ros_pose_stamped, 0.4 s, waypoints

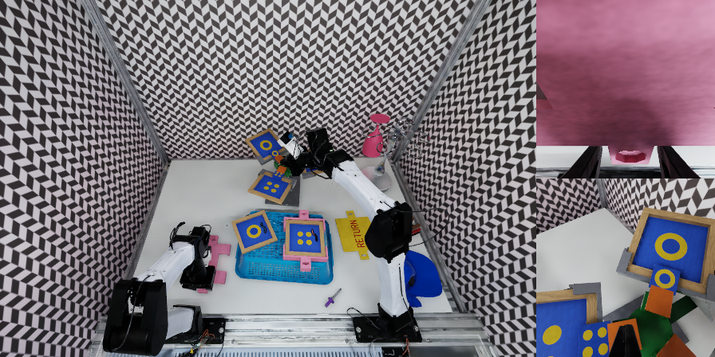R 510 5 235, 46 68 -57, 82 -57 -1, 0. L 126 294 18, -21 1 -98, -6 -100 0, 52. Camera -107 58 905, 63 1 -78, -1 -100 -1
right_pose: {position: {x: 0.5103, y: 0.0045, z: 0.2350}, orientation: {x: -0.786, y: -0.410, z: -0.408, w: 0.218}}
right_gripper: {position: 0.0000}
left_pose: {position: {x: 0.1260, y: 0.2944, z: 0.0179}, orientation: {x: -0.994, y: 0.030, z: 0.105, w: 0.002}}
left_gripper: {position: 0.0515}

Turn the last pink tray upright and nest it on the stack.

right_pose: {position: {x: 0.5103, y: 0.0045, z: 0.2348}, orientation: {x: -0.787, y: -0.409, z: -0.407, w: 0.218}}
left_pose: {position: {x: 0.1267, y: 0.2944, z: 0.0173}, orientation: {x: -0.994, y: 0.034, z: 0.108, w: 0.002}}
left_gripper: {position: 0.0000}
